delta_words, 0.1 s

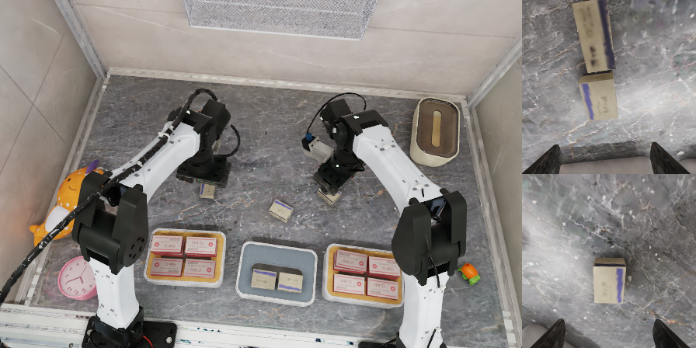R 203 831 401, 0 100 -1, 72 0 70, 73. L -118 832 397, -2 100 -1, 98 2 -19, 73. Camera 917, 2 89 45, 100 -2 0

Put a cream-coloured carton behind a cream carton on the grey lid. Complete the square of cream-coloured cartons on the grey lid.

R tipaway 0 open 1 L left 6 up 1 away 17 tipaway 1 ccw 6 tipright 1 open 1
